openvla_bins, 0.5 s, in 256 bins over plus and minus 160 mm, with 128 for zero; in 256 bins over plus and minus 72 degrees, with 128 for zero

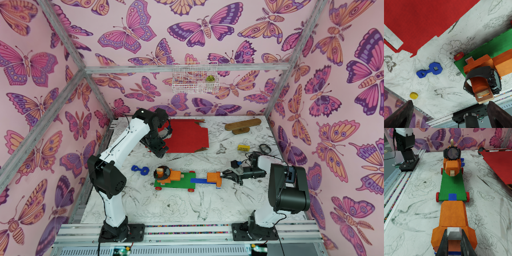R 154 235 819, -94 18 28, 4 -77 63, 15. L -183 114 815, -7 63 78, 76 53 -36, 92. Camera 906, -1 -63 -77

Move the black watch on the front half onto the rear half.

128 128 128 128 128 128 39 156 167 119 123 148 185 255
